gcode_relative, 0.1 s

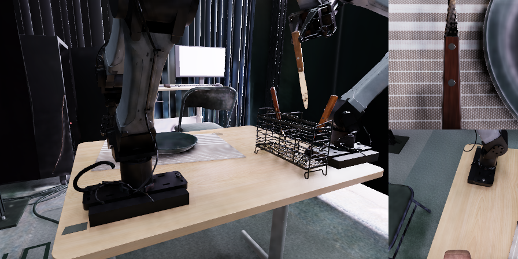R 3 -86 338, -28 78 -56, 95 29 -8, 16. L 233 308 54, 57 -10 -81, -17 -99 0, 14. Camera -423 365 249, 89 -38 -24, -39 -92 0

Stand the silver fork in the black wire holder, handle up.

T1 G91 G1 X0.0 Y-0.1 Z-8.5 A0.3 B-0.3 C0.0 S0.0
T2 G91 G1 X0.0 Y0.0 Z0.0 A0.0 B0.0 C0.0 S0.0
